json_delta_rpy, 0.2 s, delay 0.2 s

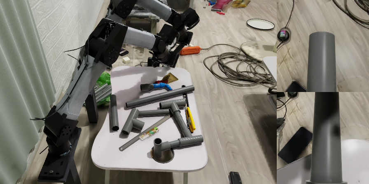R 380 290 65, 28 62 -73, 90 -43 -2, 66. L 477 480 70, 29 60 -75, 89 -45 -1, 27. Camera 275 -654 653, -3 77 -64, 100 4 0

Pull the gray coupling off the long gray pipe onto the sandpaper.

{"right": {"position": {"x": 0.2, "y": -0.2, "z": 0.3}, "rotation": {"roll": -0.2, "pitch": 0.0, "yaw": 0.1}, "grip": 0.02}, "left": {"position": {"x": -0.4, "y": 0.5, "z": 0.3}, "rotation": {"roll": 0.0, "pitch": 0.0, "yaw": -0.3}, "grip": 0.00}}
